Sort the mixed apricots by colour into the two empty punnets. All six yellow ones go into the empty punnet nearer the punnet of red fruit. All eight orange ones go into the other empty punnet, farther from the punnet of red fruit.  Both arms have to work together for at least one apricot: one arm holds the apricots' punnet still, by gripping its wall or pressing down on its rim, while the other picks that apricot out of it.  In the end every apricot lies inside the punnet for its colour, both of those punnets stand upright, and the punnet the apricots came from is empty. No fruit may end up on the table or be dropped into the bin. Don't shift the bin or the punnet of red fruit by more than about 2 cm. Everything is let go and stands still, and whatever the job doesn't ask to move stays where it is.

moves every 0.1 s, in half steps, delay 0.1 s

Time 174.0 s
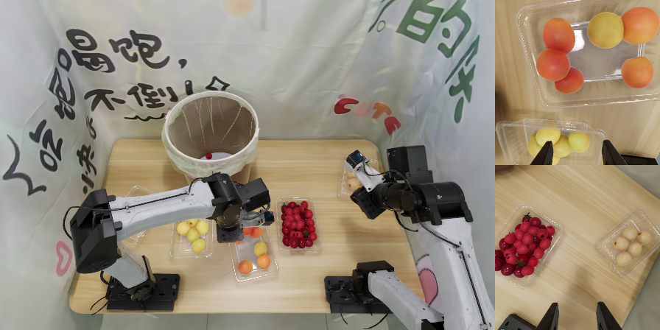C557 R571667337483588545581486557034 L490701319500600505510505401043

L559502487494488499500
L551502488494488499500
L542502488494490501500
L544502487494492501500
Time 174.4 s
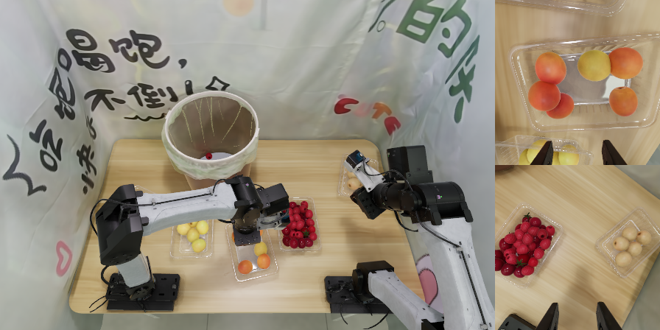C557 R571667337483588545581486557034 L500702318500600502514502401043

L538502485494494503500
L522500488494494503500
L518498488496494503500
L514498489496494503500
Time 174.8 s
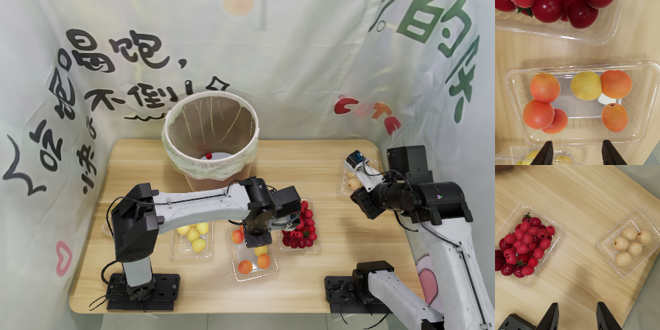C557 R571667337483588545581486557034 L506703317501600501516501401043

L516500489496496503500
L519500490
L519500490
L519500490
